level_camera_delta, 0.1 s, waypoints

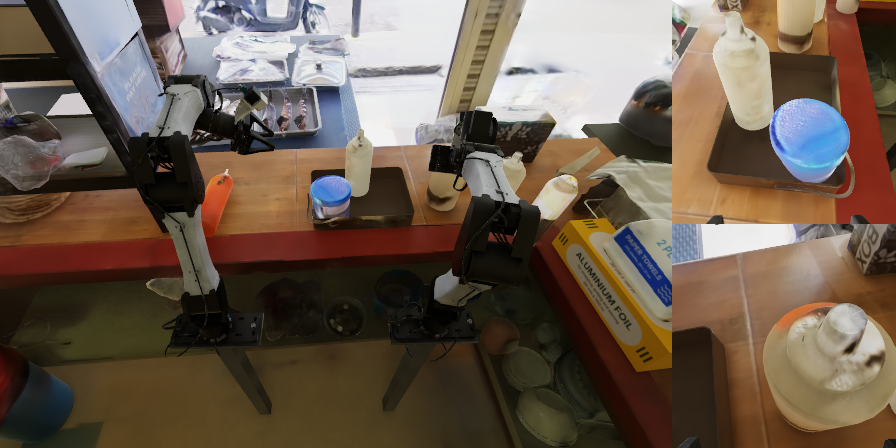R 316 583 718, 10 65 75, 99 2 -14, 84. L -163 522 721, 86 48 15, 18 -1 -98, 57. Camera 796, 1 76 65, 100 -1 0

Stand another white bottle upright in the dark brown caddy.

R520477506510511497499 L500500500500501500499
